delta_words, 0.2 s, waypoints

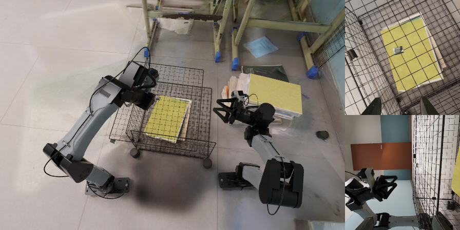R 195 704 409, -92 -1 39, -2 100 -2, 65. L -97 662 415, 27 87 41, 83 0 -55, 43. Camera 960, 0 89 46, 100 0 0

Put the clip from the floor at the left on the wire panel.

done
